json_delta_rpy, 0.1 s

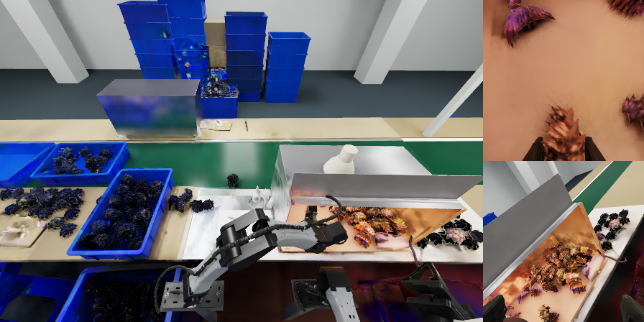R -55 -340 369, 71 -68 -17, -67 -59 -45, 93. L 211 -202 60, 61 -15 -78, -26 -97 -1, 35. Camera -129 73 805, 71 -2 -71, -2 -100 1

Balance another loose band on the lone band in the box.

{"left": {"grip": 0.17}}
